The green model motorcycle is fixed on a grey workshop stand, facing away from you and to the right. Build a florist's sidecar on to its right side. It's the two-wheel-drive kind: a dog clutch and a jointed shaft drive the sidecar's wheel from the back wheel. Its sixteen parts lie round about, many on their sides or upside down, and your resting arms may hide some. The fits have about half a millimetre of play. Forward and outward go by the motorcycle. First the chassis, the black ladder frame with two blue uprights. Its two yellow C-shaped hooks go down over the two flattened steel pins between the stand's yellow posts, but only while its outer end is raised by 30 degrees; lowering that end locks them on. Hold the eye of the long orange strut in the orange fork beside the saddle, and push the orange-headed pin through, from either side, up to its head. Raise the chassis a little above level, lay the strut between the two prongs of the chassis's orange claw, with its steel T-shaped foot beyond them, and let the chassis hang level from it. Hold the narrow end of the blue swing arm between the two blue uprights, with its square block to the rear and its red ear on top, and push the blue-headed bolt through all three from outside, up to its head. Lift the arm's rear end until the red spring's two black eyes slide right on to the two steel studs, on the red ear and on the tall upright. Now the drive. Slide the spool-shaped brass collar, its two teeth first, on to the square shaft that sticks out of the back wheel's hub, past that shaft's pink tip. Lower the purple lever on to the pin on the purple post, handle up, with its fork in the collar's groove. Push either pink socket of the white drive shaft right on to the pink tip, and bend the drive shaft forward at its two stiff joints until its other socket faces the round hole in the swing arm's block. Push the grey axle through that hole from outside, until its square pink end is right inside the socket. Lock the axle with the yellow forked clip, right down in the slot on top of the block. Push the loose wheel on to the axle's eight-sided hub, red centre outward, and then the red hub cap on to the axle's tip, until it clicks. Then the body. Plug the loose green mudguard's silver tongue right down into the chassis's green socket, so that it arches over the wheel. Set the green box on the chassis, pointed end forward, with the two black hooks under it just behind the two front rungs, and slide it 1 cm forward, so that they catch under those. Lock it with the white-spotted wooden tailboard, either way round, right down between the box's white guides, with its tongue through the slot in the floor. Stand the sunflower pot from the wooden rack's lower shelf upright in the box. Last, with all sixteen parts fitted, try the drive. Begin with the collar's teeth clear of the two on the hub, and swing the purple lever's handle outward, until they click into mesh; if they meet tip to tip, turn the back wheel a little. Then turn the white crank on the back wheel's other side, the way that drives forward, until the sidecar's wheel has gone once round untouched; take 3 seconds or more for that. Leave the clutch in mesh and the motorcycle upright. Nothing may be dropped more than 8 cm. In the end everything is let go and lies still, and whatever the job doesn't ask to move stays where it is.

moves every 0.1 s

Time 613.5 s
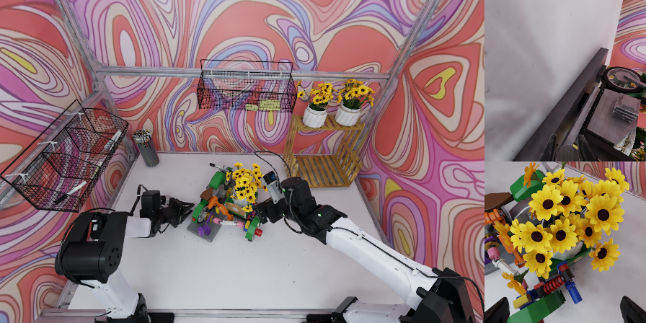C546 R522661354456562565583500556093 L454698371563549560524414545017

L499502499
hold
hold
hold
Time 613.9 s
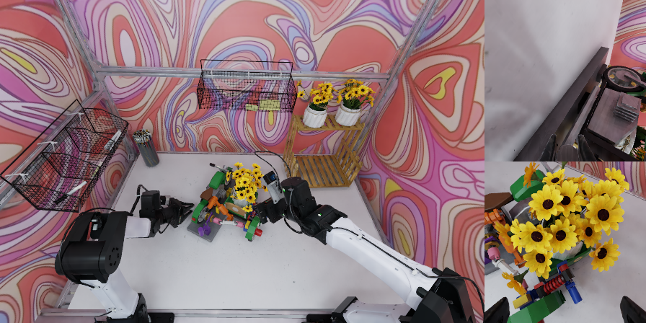C546 R522661354456562565583500556093 L454698371564549560524414545017

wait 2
L498506494496499501500
L496510489492499503500
L495510486490499503500
L494510484488498504500
L495507485491498503500
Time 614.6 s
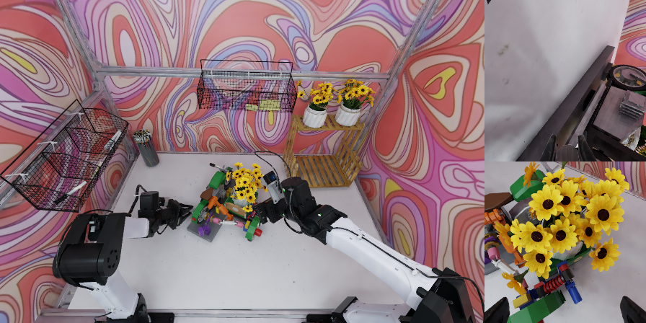C546 R522661354456562565583500556093 L452699368563552557526416548017

L495503487493499502500
L496501487495499501500
L495499487496499501500
L496497487497499501500
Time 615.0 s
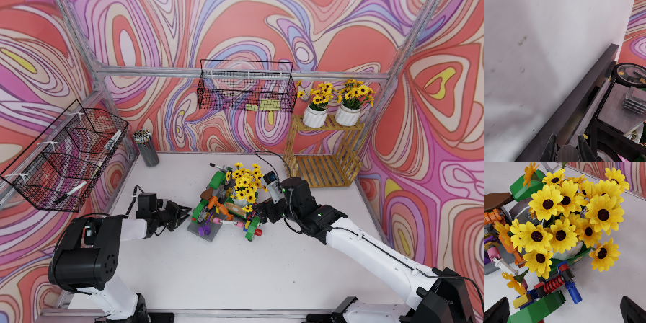C546 R522661354456562565583500556093 L451699366563554556527417549017

L496496487497499501500
L497494488497499500500
L497493488497499500500
L498492490497499500500
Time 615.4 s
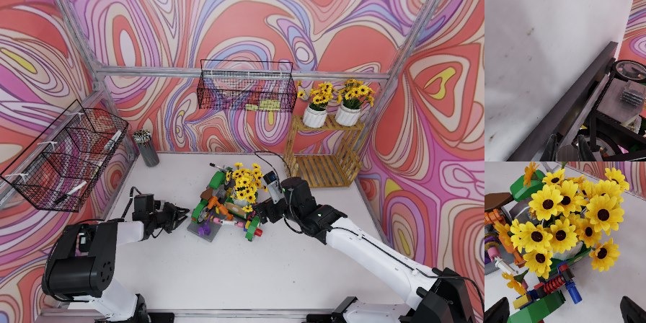C546 R522661354456562565583500556093 L450697363563554556527417550017

L498490491497499500500
L499488493498499499500
L500486495
L501482498500499499500
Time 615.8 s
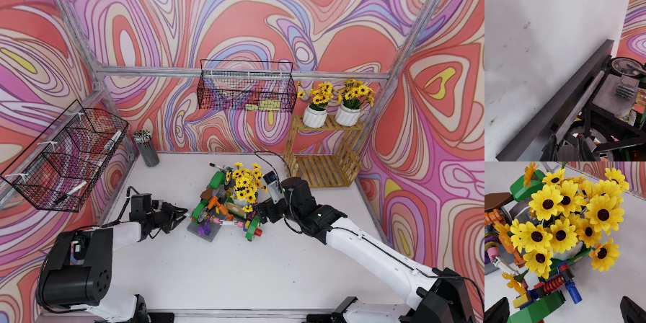C546 R522661354456562565583500556093 L449694362563554556527417549017

L501479501502500499500
L502475504503500499500
L503472507504500499500
L503469510506500499500
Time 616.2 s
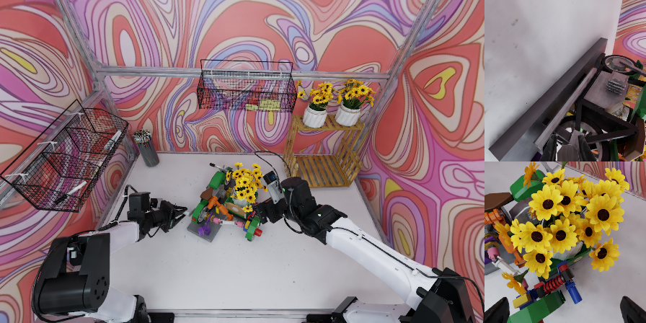C546 R522661354456562565583500556093 L449691362563552557526416548017

L504467513507500500500
L504466515507500500500
L504465517508499500500
L504467518508499501500
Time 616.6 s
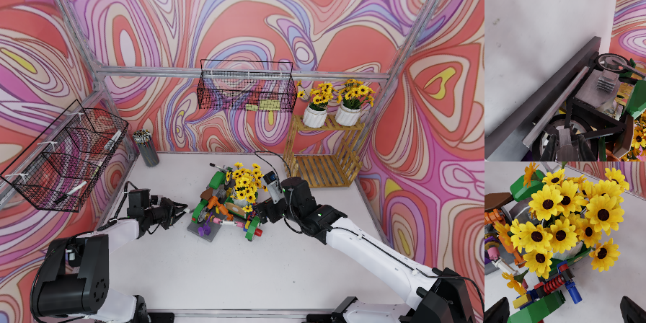C546 R522661354456562565583500556093 L450688363564552557526416547017

L504468519507498501500
L504471519506498501500
L504474520506497501500
L504478520504497501500
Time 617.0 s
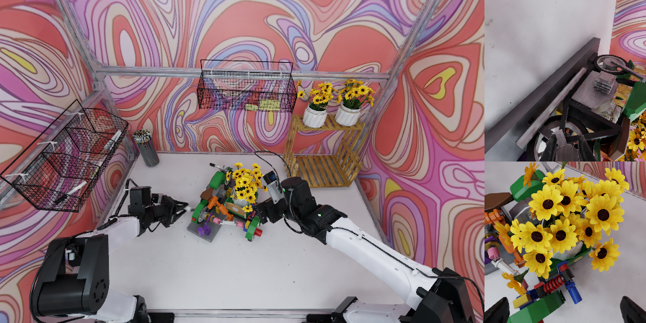C546 R522661354456562565583500556093 L450687364563553556527417548017

L504482520503497501500
L504486521502496501500
L504491519501496501500
L503495518500496502500
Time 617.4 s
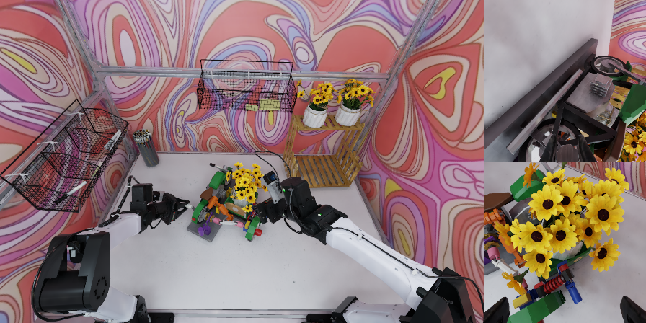C546 R522661354456562565583500556093 L451686367563553556527417549017

L504499518499496501500
L504502517498496501500
L504504517498495502500
L503506516498495502500
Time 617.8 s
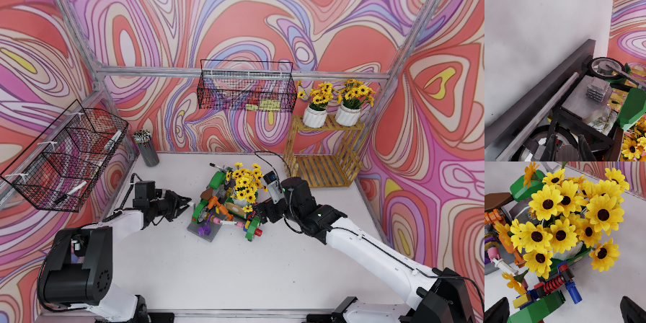C546 R522661354456562565583500556093 L453686369564553556527417548017

L502508515498495502500
L502510514498495502500
L501512513497494503500
L500515511496494503500
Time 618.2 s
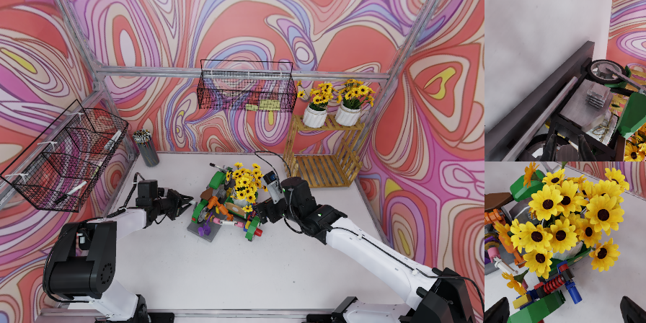C546 R522661354456562565583500556093 L454687372565552556526416547017

L500517510496494504500
L499522506494494504500
L498525504493494504500
L496529499491493505500
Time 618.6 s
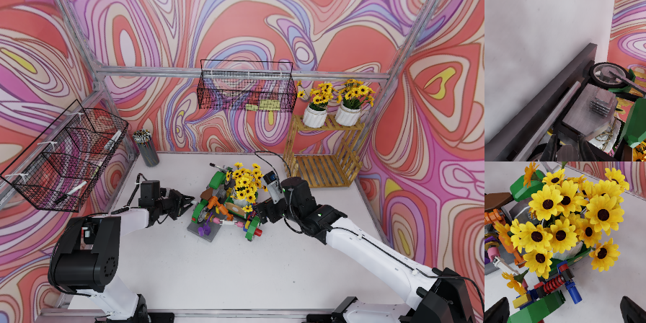C546 R522661354456562565583500556093 L455690373565552556526416547017

L495533495489493505500
L494536490488493505500
L493540486486493505500
L493543482485494505500
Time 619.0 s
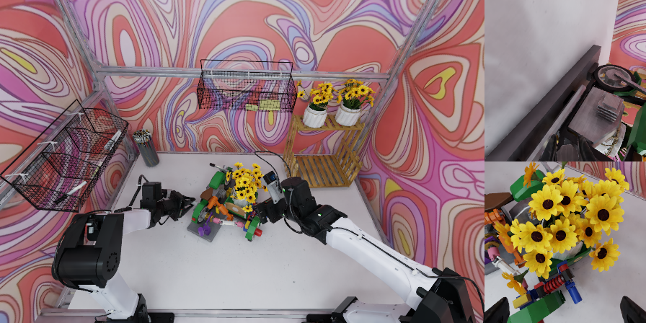C546 R522661354456562565583500556093 L455693374564552556526416547017

L493544478483494505500
L493542476483495504500
L493540474483495504500
L494531476487496502500
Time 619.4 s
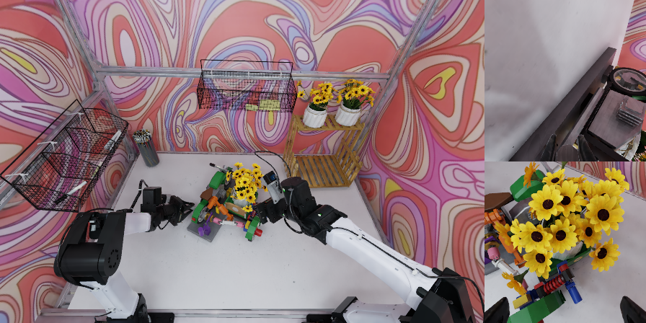C546 R522661354456562565583500556093 L454698371563555555527418550017

L496524480489497501500
L497517484493497501500
L497510487495498501500
L497506488496498501500
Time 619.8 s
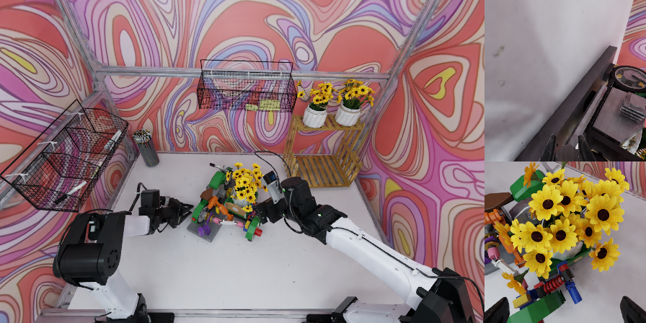C546 R522661354456562565583500556093 L453699369563554556527417549017

L497503489497498501500
L495501490498498501500
L495499490498497501500
L496499493498498501500
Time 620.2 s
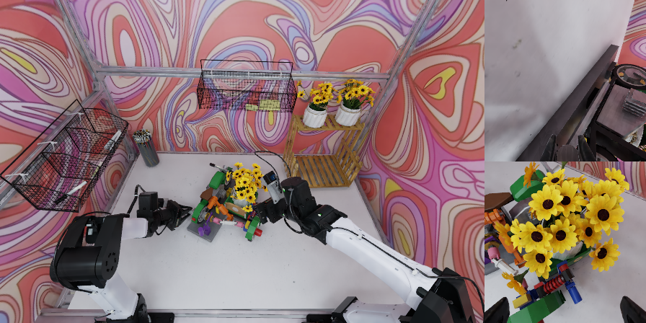C546 R522661354456562565583500556093 L452699367563554556527417549017

L497499495498498501500
L498499497498498501500
L498499497498498501500
L498499497498498501500
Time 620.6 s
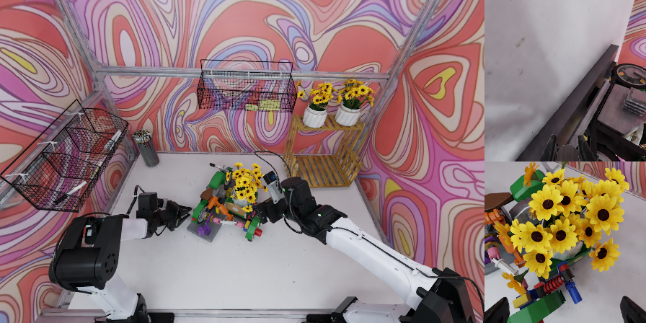C546 R522661354456562565583500556093 L452699367563554556527417549017

L498499497498498501500
L499500498498498501500
hold
hold
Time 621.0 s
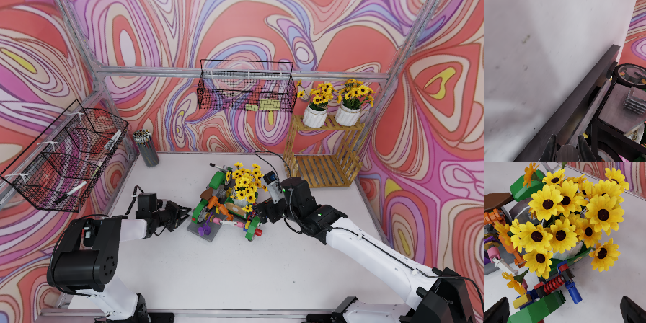C546 R522661354456562565583500556093 L451699366562555556527418550017

hold
hold
hold
L500500501499499500514
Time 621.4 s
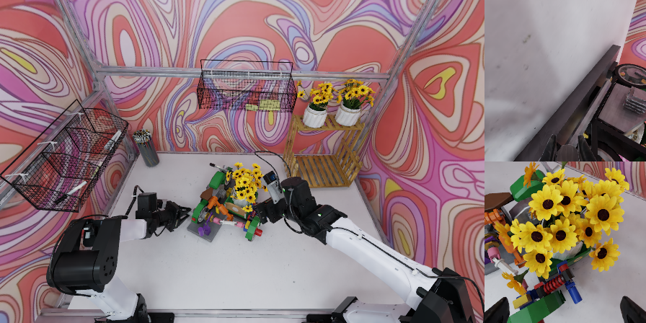C546 R522661354456562565583500556093 L451699366562555556527418551017

L500500501499499500512
L500500500499499499508
L502501499
L502501499
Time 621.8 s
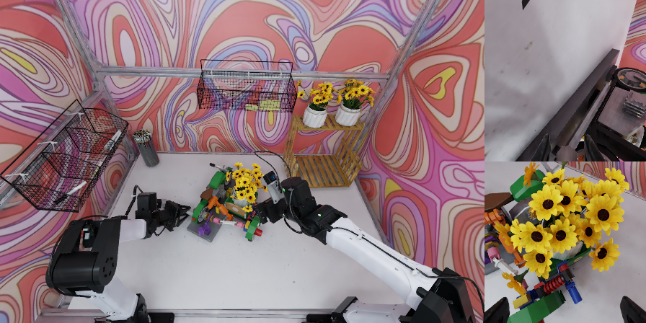C546 R522661354456562565583500556093 L450699366560556558527418551027

L502501499
hold
hold
L502501499
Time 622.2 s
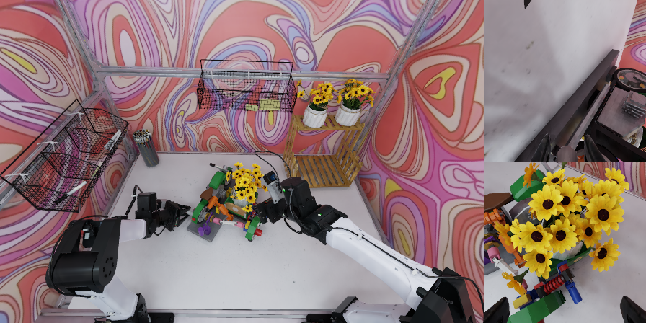C546 R522661354456562565583500556093 L450699366560556558526419552027

L502501499
L498499494499502500500
L495497489
L488490481
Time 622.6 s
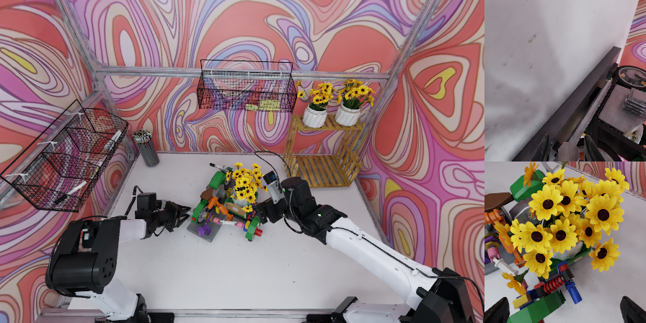C546 R522661354456562565583500556093 L450698365561556556526419552027

L479482475
L479476473
L484476472500502501500
L493474462498503501500
